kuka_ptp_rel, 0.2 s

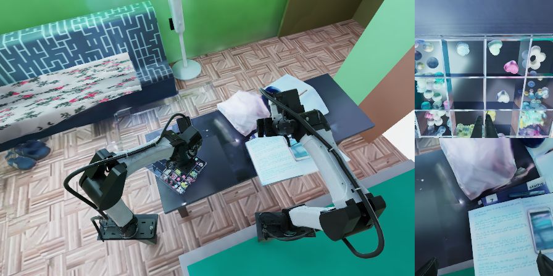R joints 16 75 80 -63 6 8, 309 -238 251, 53 5 -85, 12 -99 1, 92. L joints -43 97 66 -54 0 -5, 231 97 65, 7 -6 -100, -61 -79 1, 2. Camera -140 1 926, 51 0 -86, -1 -100 0

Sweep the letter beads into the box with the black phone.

R: PTP_REL {A1 2.53, A2 0.81, A3 -1.29, A4 2.16, A5 1.06, A6 2.06}
L: PTP_REL {A1 1.85, A2 -1.48, A3 -1.43, A4 0.20, A5 -0.30, A6 -0.94}
L: GRIP(0.0)
